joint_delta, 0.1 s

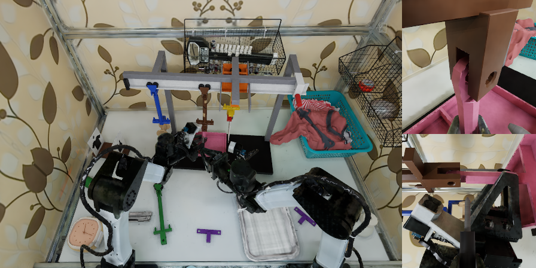R joints 47 108 46 60 8 89, 362 54 185, 77 64 -3, -2 -2 -100, 13. L joints -19 114 51 51 30 6, 455 55 140, 63 -75 -18, -77 -64 1, 14. Camera -115 49 881, 62 2 -78, 0 -100 -2

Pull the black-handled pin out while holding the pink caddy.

R502484497507501497487 L499500498508500501486
